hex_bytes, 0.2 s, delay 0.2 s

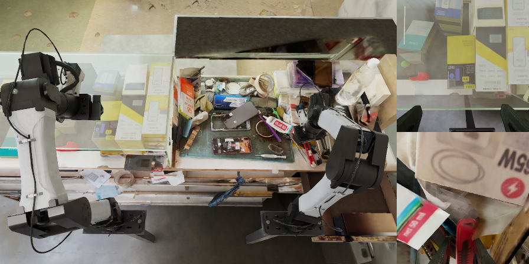R 436 863 438, 19 97 16, 97 -21 15, 28. L -327 588 388, 1 89 46, 100 -1 0, 92. Camera 887, 1 88 47, 100 -1 0

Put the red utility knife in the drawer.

8047FD7F97F17FD7F9FFF800800800800800800000
